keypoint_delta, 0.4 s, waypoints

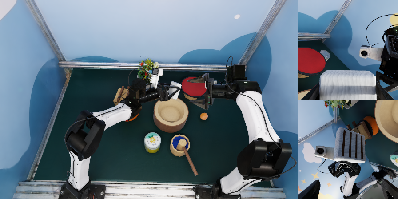R 191 605 455, -88 38 29, 17 81 -56, 94. L 120 645 507, 94 0 34, 27 -63 -73, 74. Camera 901, 1 83 56, 100 -1 0

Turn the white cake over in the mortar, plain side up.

R483514419516601450558524537 L519498490475646531468572472
